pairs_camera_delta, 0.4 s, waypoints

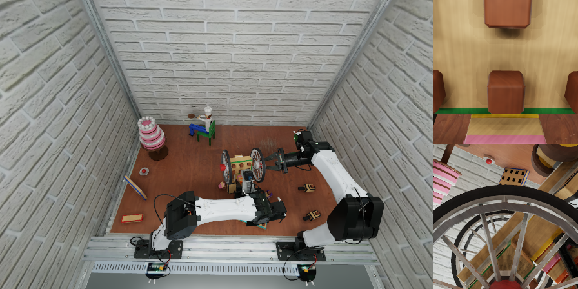R 199 84 755, -92 20 34, 11 96 -26, 28. L 103 159 754, -18 -49 85, 98 -11 15, 31. Camera 889, 1 -62 -79

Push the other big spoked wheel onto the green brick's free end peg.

R: position x=-1 y=-4 z=+1 rotation rx=+0.5 ry=-0.1 rz=+0.4 grip=-28 | L: position x=+0 y=+0 z=+0 rotation rx=+0.0 ry=+0.0 rz=-0.3 grip=-31
